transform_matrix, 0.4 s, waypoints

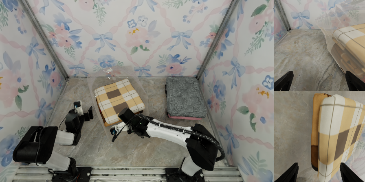R 267 16 129, 57 34 -75, 65 37 66, 71. L 369 311 95, 96 8 -28, 7 -100 -2, 91. Camera -116 -47 881, 63 0 -78, 1 -100 0
right matrix: -0.501 0.653 0.569 0.267 0.866 0.370 0.337 0.016 0.010 0.661 -0.750 0.129; gripper: 0.071
left matrix: 0.284 0.074 0.956 0.369 -0.002 -0.997 0.078 0.311 0.959 -0.024 -0.283 0.095; gripper: 0.091

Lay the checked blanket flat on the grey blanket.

right matrix: -0.474 0.639 0.605 0.336 0.880 0.346 0.324 0.052 -0.002 0.687 -0.727 0.112
left matrix: 0.283 0.074 0.956 0.369 -0.001 -0.997 0.078 0.311 0.959 -0.023 -0.282 0.096; gripper: 0.092
